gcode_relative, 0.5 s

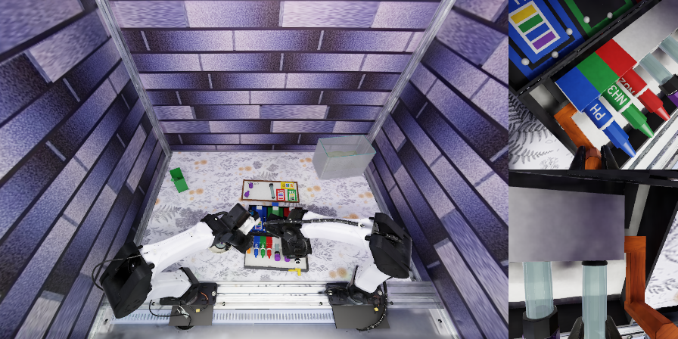R 116 -97 65, -9 -16 -98, 3 -99 16, 16. L 154 87 83, 8 -45 -89, -62 -72 30, 14. Camera -143 68 886, 65 0 -76, 0 -100 0

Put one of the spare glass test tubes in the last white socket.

T1 G91 G1 X5.2 Y-0.7 Z-3.7 A0.0 B0.0 C0.0 S0.4
T2 G91 G1 X0.0 Y0.0 Z0.0 A0.0 B0.0 C0.0 S0.0
